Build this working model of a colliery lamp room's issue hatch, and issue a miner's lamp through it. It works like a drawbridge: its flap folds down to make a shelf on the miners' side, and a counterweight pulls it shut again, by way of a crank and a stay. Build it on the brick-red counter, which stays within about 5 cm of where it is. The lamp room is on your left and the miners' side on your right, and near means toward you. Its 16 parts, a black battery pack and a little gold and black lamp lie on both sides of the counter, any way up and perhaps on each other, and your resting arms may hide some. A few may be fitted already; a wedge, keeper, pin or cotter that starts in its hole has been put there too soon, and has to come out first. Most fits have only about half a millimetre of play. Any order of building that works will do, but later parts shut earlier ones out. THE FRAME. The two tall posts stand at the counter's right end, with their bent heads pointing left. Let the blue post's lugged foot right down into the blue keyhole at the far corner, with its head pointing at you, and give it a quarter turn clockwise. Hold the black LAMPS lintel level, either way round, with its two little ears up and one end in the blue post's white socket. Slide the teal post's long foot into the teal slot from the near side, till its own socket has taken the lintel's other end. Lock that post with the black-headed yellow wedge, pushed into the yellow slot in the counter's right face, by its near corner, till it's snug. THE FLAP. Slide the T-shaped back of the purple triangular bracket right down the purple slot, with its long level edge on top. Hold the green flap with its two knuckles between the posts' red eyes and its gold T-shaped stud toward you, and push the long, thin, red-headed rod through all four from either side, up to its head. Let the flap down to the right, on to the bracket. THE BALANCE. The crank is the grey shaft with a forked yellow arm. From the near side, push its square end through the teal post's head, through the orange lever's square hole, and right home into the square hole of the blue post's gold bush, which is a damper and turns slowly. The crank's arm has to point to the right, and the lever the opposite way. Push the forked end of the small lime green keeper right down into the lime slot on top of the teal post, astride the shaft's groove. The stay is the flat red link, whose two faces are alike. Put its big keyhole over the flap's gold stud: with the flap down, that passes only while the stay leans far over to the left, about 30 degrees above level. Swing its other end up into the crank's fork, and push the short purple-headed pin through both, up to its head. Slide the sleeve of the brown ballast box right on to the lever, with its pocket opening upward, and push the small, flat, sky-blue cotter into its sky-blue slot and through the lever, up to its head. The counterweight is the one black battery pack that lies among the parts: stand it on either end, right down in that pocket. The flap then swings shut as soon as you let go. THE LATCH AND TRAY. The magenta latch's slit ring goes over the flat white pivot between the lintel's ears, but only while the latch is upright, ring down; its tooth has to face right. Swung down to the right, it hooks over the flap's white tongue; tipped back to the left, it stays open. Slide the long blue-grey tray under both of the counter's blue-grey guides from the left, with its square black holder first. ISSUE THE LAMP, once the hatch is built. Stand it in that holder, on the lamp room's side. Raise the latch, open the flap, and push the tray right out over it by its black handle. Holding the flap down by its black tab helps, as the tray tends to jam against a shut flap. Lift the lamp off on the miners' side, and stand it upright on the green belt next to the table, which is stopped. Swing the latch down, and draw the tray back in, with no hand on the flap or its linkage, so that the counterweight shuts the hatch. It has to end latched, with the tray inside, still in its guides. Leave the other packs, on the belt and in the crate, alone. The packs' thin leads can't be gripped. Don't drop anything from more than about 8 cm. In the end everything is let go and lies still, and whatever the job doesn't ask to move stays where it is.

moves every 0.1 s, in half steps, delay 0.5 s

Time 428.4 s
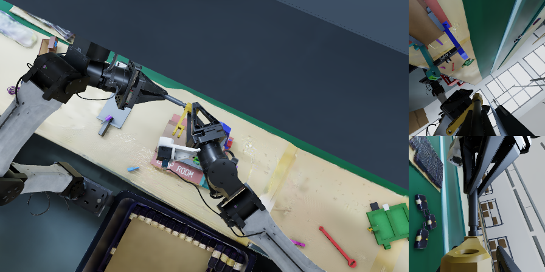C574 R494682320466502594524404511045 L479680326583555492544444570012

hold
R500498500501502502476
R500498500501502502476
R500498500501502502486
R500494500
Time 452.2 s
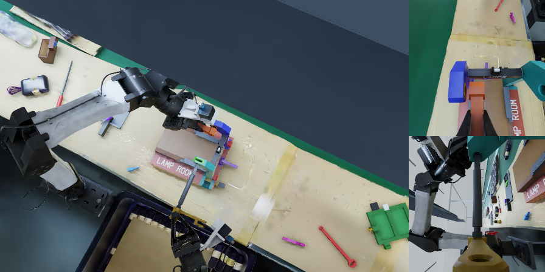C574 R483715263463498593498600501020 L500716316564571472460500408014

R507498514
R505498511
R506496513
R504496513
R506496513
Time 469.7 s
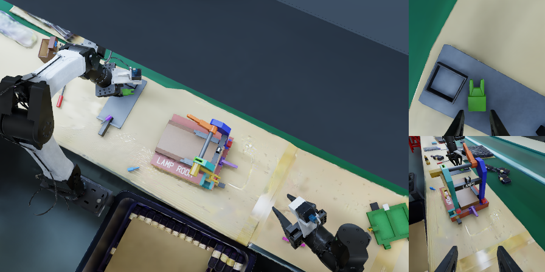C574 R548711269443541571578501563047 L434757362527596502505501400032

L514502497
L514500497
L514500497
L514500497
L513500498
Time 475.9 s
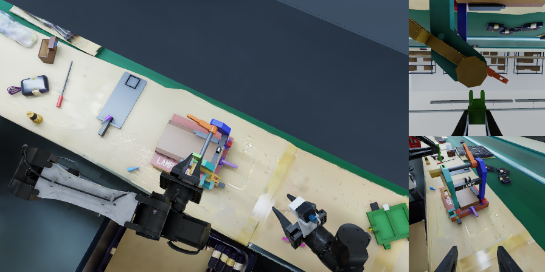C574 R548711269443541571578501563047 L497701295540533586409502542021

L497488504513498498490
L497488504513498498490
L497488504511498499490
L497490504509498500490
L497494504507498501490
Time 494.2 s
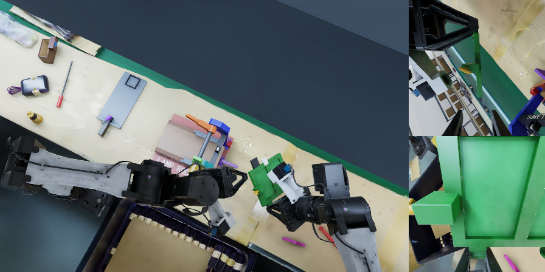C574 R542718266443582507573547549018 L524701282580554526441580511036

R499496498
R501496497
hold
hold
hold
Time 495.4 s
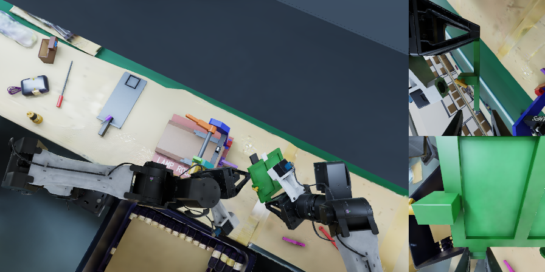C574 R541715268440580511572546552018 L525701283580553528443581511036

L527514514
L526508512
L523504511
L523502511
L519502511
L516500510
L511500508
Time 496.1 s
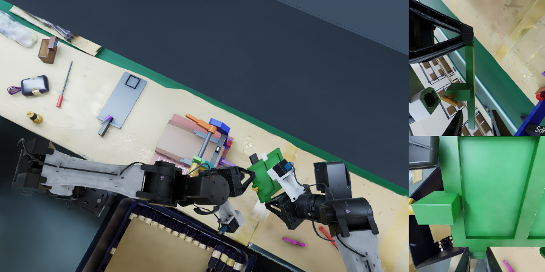C574 R541715268440580511572546552018 L529706284579555528441580512036

L508498507
L507498505
L505498506
L505498506
L505498506
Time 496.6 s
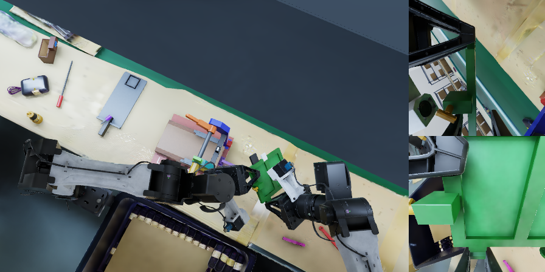C574 R541715268440580511572546552018 L532707285579554528441580512036

L504498503
hold
hold
hold
hold
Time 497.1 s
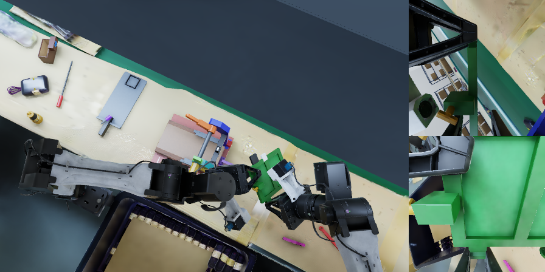C574 R541715268440580511572546552018 L532706286580554527442580512036

L498500501500500500474
L498500501500500500474
L498500501500500500485
L498500501
hold
hold
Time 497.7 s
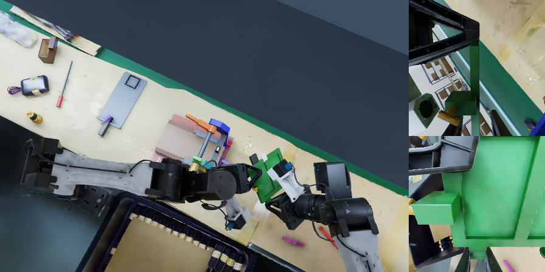C574 R541715268440580511572546552018 L533706286580554527442581512024

hold
L498502501501498502491
L498502501501498502491
L498502501501498502493
L497502499501500502493
L497502499501500502493
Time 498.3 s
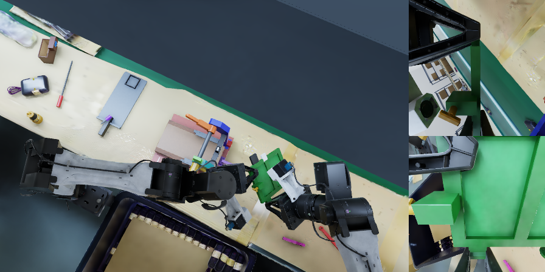C574 R541715268440580511572546552018 L533706286580553527442581512009

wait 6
R500500500500500500518
R500498500500500500518
R506492499500500500516
R511486499 L504496500
R516476497 L507492501
R521468498 L507490501499500494493
R529458495 L506492499
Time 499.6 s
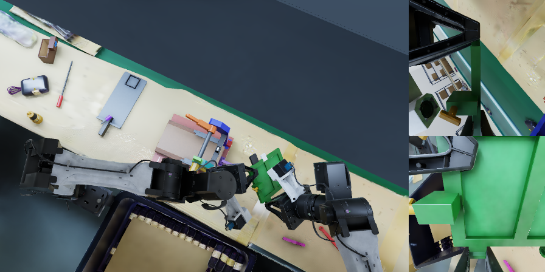C574 R541715268440580511571546552034 L532707286579555527441579512008

R531452491 L506492499
R522466489 L505494497
R510482488
R498500487492498502500
R498502492494498501500
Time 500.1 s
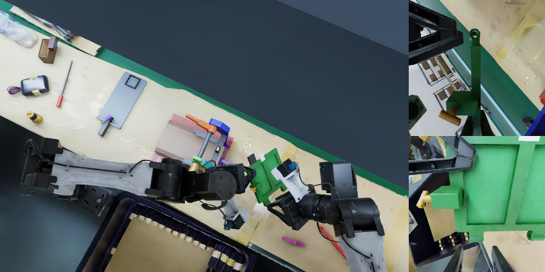C574 R544712268441580512572545553034 L532707286579555527440579512008

hold
L498504501
L498504501
L498504501
L497504499
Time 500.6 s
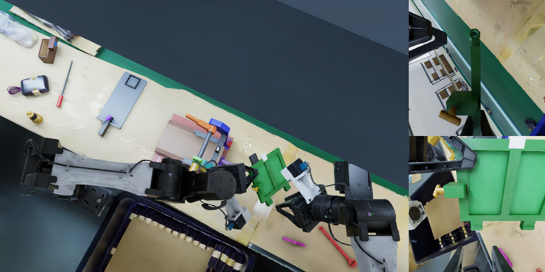C574 R547707267441580512572545553034 L533706286580553527442581512008

L497504499
L497504499
hold
hold
hold
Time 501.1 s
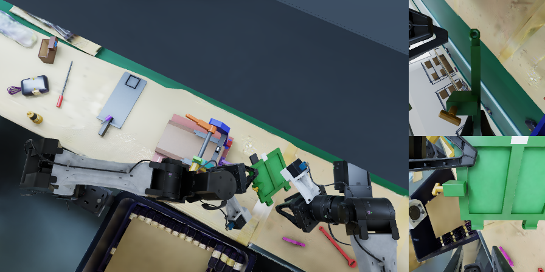C574 R547707267441580511572546553034 L533706286580553527442581512008

hold
R502496499513502500500
R505492496529504499500
R507488492546506498513
R509480491559510498513
R513476500572512498507
R515478508579514497500
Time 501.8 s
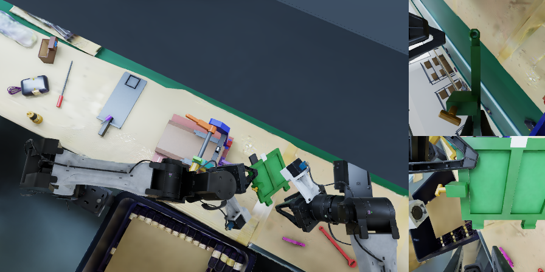C574 R547707267441580511572546553034 L533707286580554527442580512008

R517480516578514495500
R518476523576516496500
R519476529570516497500
R519476529563516496500
R519474526558516496500
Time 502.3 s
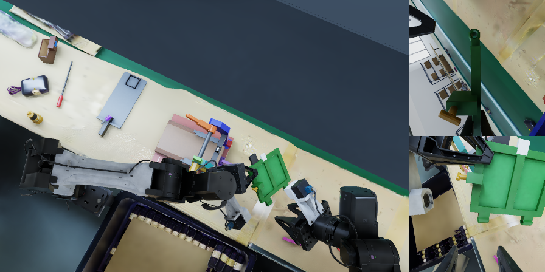C574 R548706261441572538573527563047 L533707286580554527442580512008

R519474524556516497500
R517476521544514499500 L500496496490492494493
R515478522529512499500 L503494492482484486493
R513476522520510499500 L503494492472476478493
R512488521513510498500 L505488493465470470493
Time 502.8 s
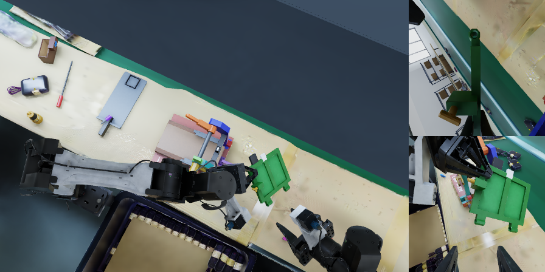C574 R549705259443552564575501566047 L533707286580554527442580512008

R512492516509510500500 L506484495464468467493
R511494514508510498500 L508476498465466464493
R510496511506508499500 L507470501465468464493
R508496507504506500500 L507468501467470465493
R504498503 L507470501468472467493
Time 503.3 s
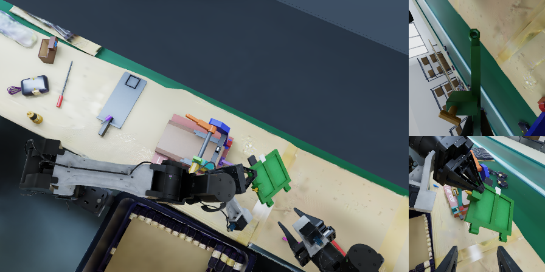C574 R549702260445541572576491564047 L532709284580553528445583501008

L506470499468472467493
L506472499468472467493
L504476500468474467493
L504478500468474467493
L504480500468474467493
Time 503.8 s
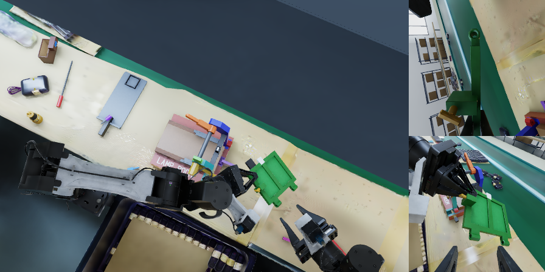C574 R551701262448539576579488560047 L533709284582546533459589478008

L506478499466476467493
L506480499465476466493
L506484499465474464493
L506488499462474463493
L509488496456470459493
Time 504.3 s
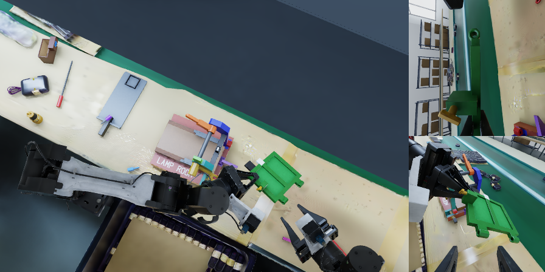C574 R551701262448539577580488559047 L534708283584539537477588459008

L509492496449468454493
L511496495443466448493
L511504495438464446493
L511504495436464442493
L509500496433466439493
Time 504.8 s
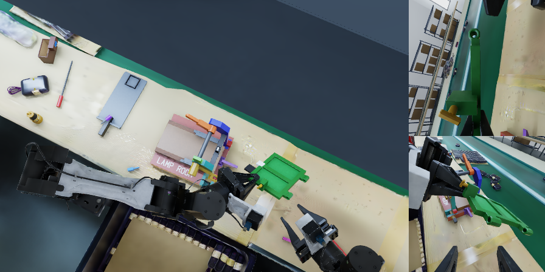C574 R551701262448539577580488559047 L534705282586531541499581441008

L507498496431466436493
L505498497431468436493
L507500496432470433493
L505502497433472435493
L505504496433474435493
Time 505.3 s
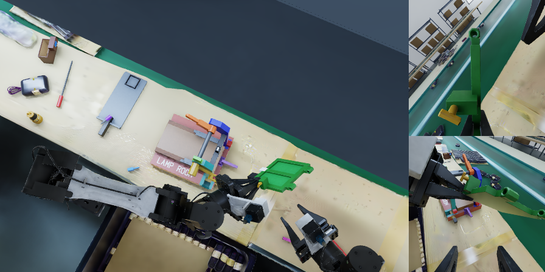C574 R551701262448539577580488559047 L536705279585521548532552421008

L503504496433474435493
L504504494432476433493
L505502496432478433493
L506498495433478430493
L506494495432480429493
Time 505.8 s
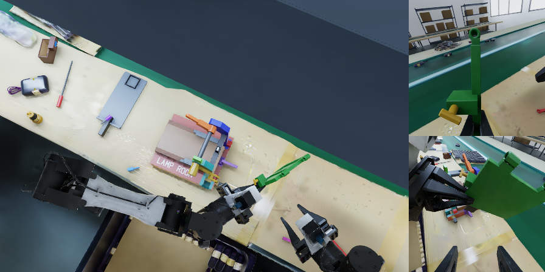C574 R551701262448539576580488559047 L537704278583510555555503417008

L507494492434482428493
L505498493434482430493
L505500493434484430493
L505502493436484429493
L504506494437486431493
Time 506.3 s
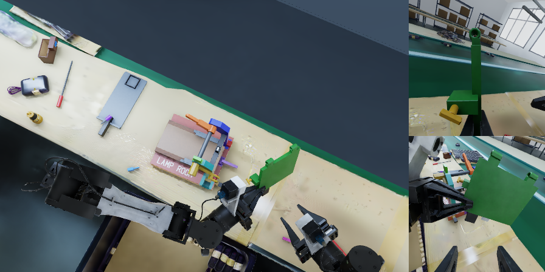C574 R551701262448539576580489560047 L538705277578502563556452433008

L505510491440488431493
L503512492445490438493
L505512491450490442493
L505512493456492450493
L505512493460494455493
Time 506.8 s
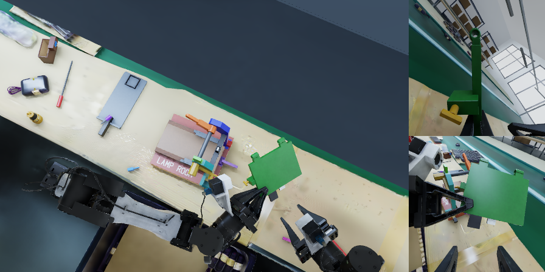C574 R551701262448539576580489560047 L539703276571496571531412463008

L506522490465494461493
L507530488471496468493
L509530487481496478493
L508526489488498490493
L507516492494498496493
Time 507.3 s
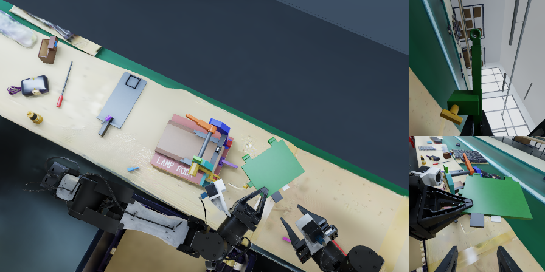C574 R551701262448539576579489560047 L538703276564493576498400493008

L507512492
L507514492
L507514492
L507516492
L506518495503502505493
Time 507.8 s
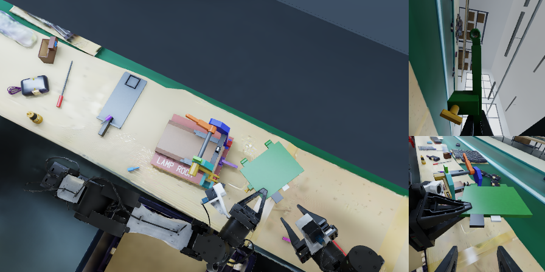C574 R551701262448539576579489560047 L538705275562493579483402505008

L503512496
L502504499
hold
hold
R491506513498500501500
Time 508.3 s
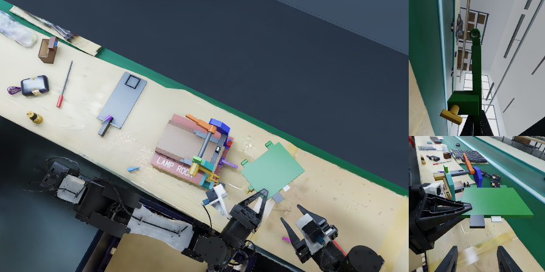C574 R551701262448539576579489560047 L539706274561494579482402506008

R481514525496500500500
R478516533
R484514539
R493506537503508501500
R494500534507508501500
R497498530507508501500
R495496527507506501500
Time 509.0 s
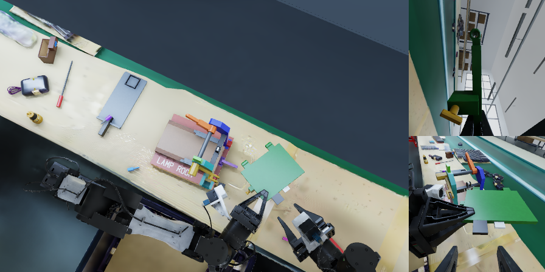C574 R548704263446541573577491563047 L539707274561494579483402506008

R499494525507506501500
R497494521504506500500
R499494516504506500500
R503494514504506500500
R504492513504506500500
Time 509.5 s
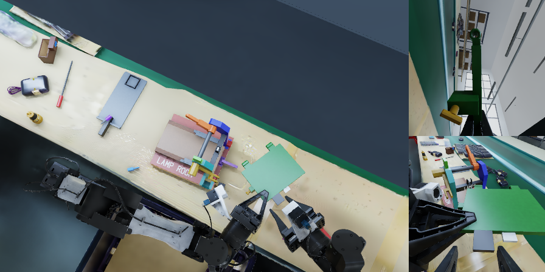C574 R545707268446542573578492562047 L539706274562494578483402506008

R505492511504506500500
R505492511504506500500
R505492511504506500500
R504492509
R504494509
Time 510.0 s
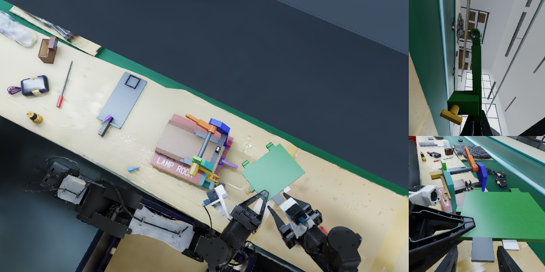C574 R545707269447542573578491562047 L539707274562494578483402506008

R504494509
R505496506
R504496505
R504496505
R504496503
R504496503
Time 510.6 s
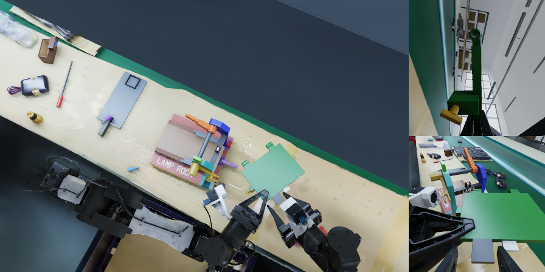C574 R544707270447541574579492561047 L539707274562494578483402506008

R501496502
R501496502
R501496502
R501496502
R501496502
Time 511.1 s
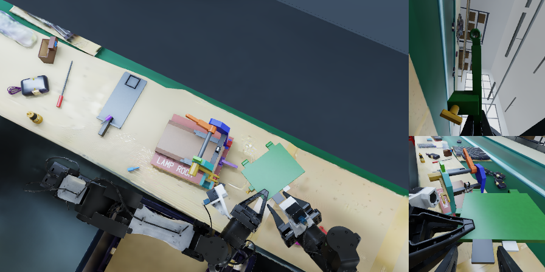C574 R544707270447541574579491561047 L539707275562494578483402506008

R501496502
hold
R501496502
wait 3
R501498502500500500476
R501498502500500500476
R498502496498498501486
R498504496 L500498504
R498504496 L500498504
R498504496
R500504496496498502476
R500504496496498502476
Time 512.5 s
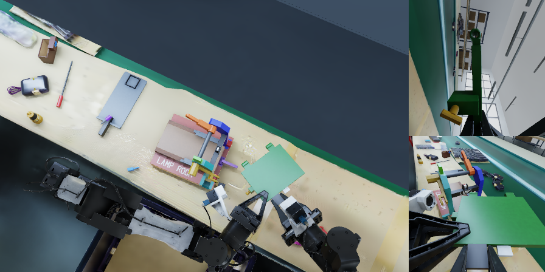C574 R545706271448540576579490560024 L539707274562494578484402505008

R501504497497498499478
R501502497497498499478
R501502497497500499478
hold
hold
hold
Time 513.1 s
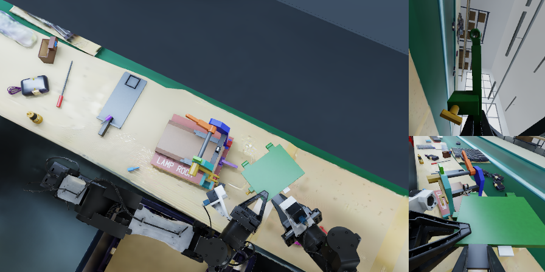C574 R544706271448540575579490560022 L539707274562494578484402505008

R499504498
R499504498
R499504498
R499504498
hold
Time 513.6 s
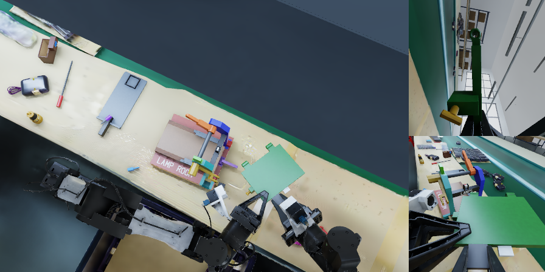C574 R545706271448540575579490560022 L539707274562494578483402505008

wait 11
L500500500500500500518
L500502500498502501518
L495502494498502501514
R494490501504496503490 L491500486
R492486502506494504490 L485498478
R492486502506494504490 L479498470
R489488501506494504490 L471498459
R492488502506494504490 L466498452
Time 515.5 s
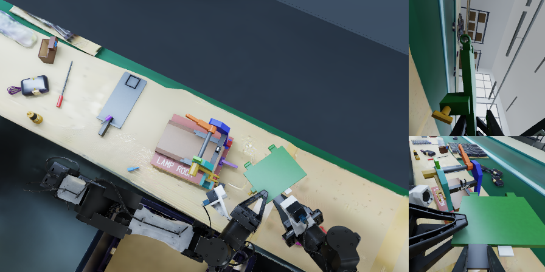C574 R546708270451544575581491558022 L539707274562495578485401505024

R495490503505496502490 L474494466
R496494502 L485492483
L495492498
L496494502
L498496501
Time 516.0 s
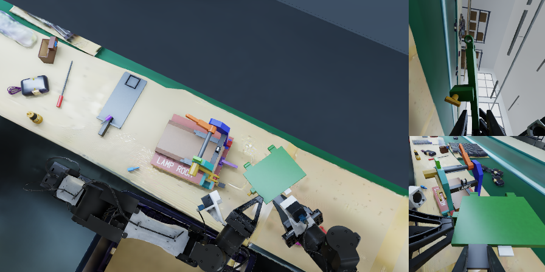C574 R545707270449543575580491559022 L535709268563495578487401505024

hold
hold
hold
hold
R509500514499494498490 L488472503501500502500
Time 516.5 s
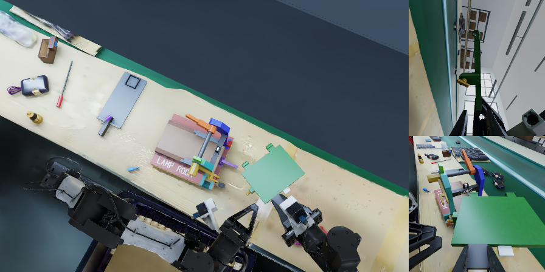C574 R545706270448541575579491560022 L532708266563495578484401506024

R516496528497486499490 L477446507502500504500
R521494534499480498490 L466412526506498508516
R519486529502472499490 L463392543511496513516
R516496510502466499490 L464392571520494528509
R516504501503462501490 L469402595528492540500
R513546489502454504490 L476420619538490555500
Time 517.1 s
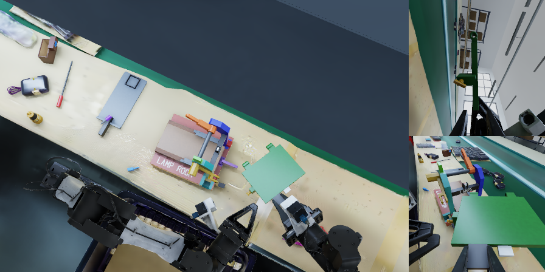C574 R547708272448542574579491560022 L531705267563495578484401506024

R509584482502446508490 L481438625541492565500
R481608480503446512490 L482464631544494576500
R456620479505450515490 L481482634541496584500
R444586481509460514490 L473504636538498591500
R449546491514470511490 L468516636534498592500
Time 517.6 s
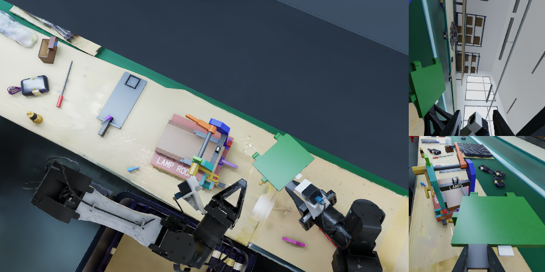C574 R555710279440543567571491570022 L521678282558493581491400498040

R460516500517480507490 L460532633527500596500
R465512501512484507490 L452546630521500599500
R467522496505488506490 L440560623512502599500
R467526496499490507490 L431566618507502597500
R468528493497490508490 L418574609498504592500
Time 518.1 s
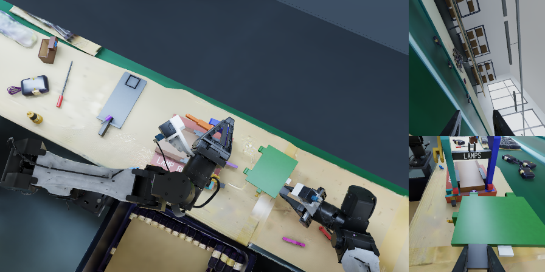C574 R553733278424541550554497584022 L512667314550498586532407479040

R469528495495492509490 L410580602493504590500
R471528494495492509490 L399588589485506588500
R468530493495492507490 L392592579479506584500
R474520493495492507490 L383598566472506578500
R481512489494494505490 L379600557467506574500
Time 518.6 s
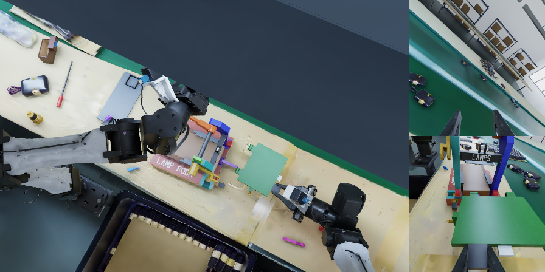C574 R549736280421537549549490587022 L496672342541515590575438476040

R488508488494496505490 L373602542460508568500
R489508486492496506490 L369604533456508564500
R488510484489496505490 L366606517451510555500
R487512482489496505490 L365606506449510550500
R488512484489496505490 L365608492444510541500
